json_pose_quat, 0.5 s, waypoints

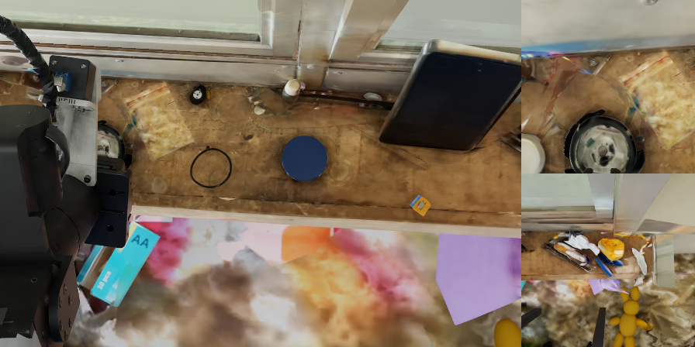R 271 -275 319, 47 0 -88, -1 -100 -1, 93. L 319 251 39, 50 -3 -87, -7 -100 0, 12. Camera 238 105 726, 12 0 -99, 7 -100 1
{"right": {"position": [0.271, -0.275, 0.319], "rotation": [0.002, -0.971, 0.005, -0.240], "gripper": 0.093}, "left": {"position": [0.319, 0.251, 0.039], "rotation": [0.009, 0.965, -0.033, 0.259], "gripper": 0.012}}

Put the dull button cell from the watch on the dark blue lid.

{"left": {"position": [0.331, 0.251, 0.035], "rotation": [0.010, 0.961, -0.032, 0.276], "gripper": 0.011}}
